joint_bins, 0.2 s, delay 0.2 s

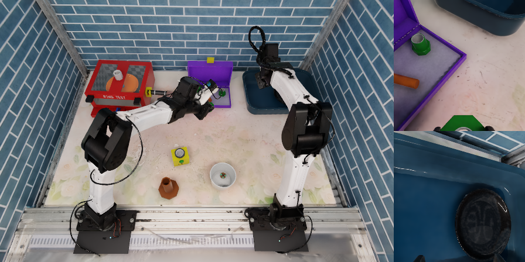R joints 5 120 106 -37 25 -16, 549 -339 158, 58 -38 -72, 3 -87 49, 51. L joints -37 118 86 -6 11 9, 432 -69 119, 49 -62 -62, -79 -61 -1, 33. Camera -118 -8 833, 51 -1 -86, -1 -100 1

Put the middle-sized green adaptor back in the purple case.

128 124 121 136 123 132 158 128 153 167 115 125 125 0
